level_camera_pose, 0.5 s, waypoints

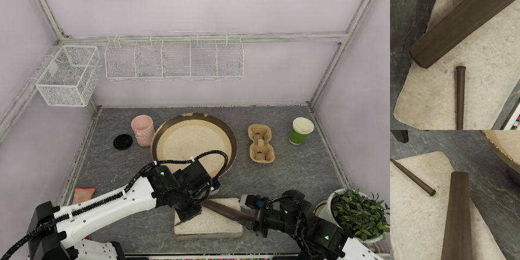R 129 723 255, -81 45 38, 38 -10 92, 56. L -24 715 266, 23 96 14, 46 2 -89, 28. Camera 877, -1 78 63, 100 2 0
R532681314419545538538490592056 L494679317523596514546502411028

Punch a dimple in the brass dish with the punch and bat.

R534683315422546543544491590057 L494679316523596514546502411027
